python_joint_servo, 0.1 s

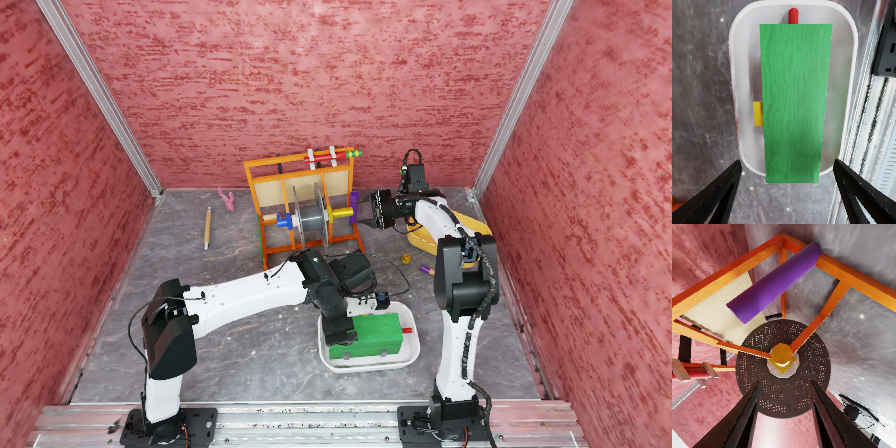R joints 4 120 97 -29 -49 82, 502 -137 161, 34 77 -53, -71 -16 -68, 49. L joints -63 113 99 -62 5 22, 189 -85 128, 2 -25 -97, -100 -9 0, 92. Camera -131 -60 883, 63 -1 -77, -1 -100 0
right.servo_j([0.078, 2.097, 1.685, -0.503, -0.850, 1.435])
right.gripper.move(0.049)
left.servo_j([-1.092, 1.976, 1.734, -1.090, 0.091, 0.384])
left.gripper.move(0.092)

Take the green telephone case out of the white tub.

right.gripper.move(0.050)
left.servo_j([-1.080, 1.974, 1.715, -1.109, 0.086, 0.390])
